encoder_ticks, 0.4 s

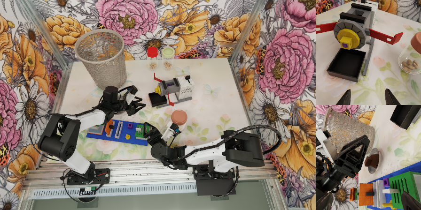R joints 82 82 28 30 54 94, 180 2 146, 88 41 -23, -8 -36 -93, 90. L joints -23 94 44 18 40 14, 339 45 128, 36 -84 -40, -90 -43 11, 45. Camera -155 -19 937, 51 -2 -86, -4 -100 0
2986,2984,2361,2389,2664,3116,90,1786,3122,2550,2255,2498,2211,45

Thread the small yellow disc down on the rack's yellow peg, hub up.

2685,2673,2324,2249,2350,2951,95,1794,3362,2720,2475,2586,2206,45
